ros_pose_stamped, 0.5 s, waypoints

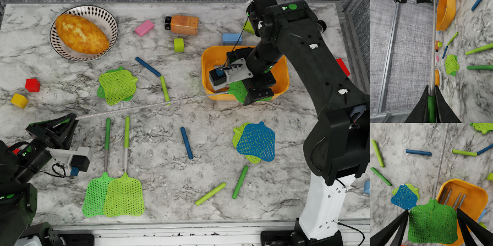R 372 -157 146, -9 28 -96, 93 35 1, 89. L 284 246 154, 81 -56 -17, -24 -5 -97, 12. Camera 6 -4 850, 36 -2 -93, -2 -100 2
right_pose: {position: {x: 0.3716, y: -0.1569, z: 0.1464}, orientation: {x: -0.561, y: -0.815, z: -0.090, w: 0.118}}
right_gripper: {position: 0.0886}
left_pose: {position: {x: 0.2839, y: 0.2456, z: 0.1544}, orientation: {x: -0.415, y: 0.644, z: -0.593, w: 0.247}}
left_gripper: {position: 0.0116}

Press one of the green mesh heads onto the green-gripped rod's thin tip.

right_pose: {position: {x: 0.3628, y: -0.1571, z: 0.1420}, orientation: {x: -0.618, y: -0.773, z: -0.083, w: 0.112}}
right_gripper: {position: 0.0484}
left_pose: {position: {x: 0.2774, y: 0.2354, z: 0.1388}, orientation: {x: -0.436, y: 0.648, z: -0.586, w: 0.216}}
left_gripper: {position: 0.0000}
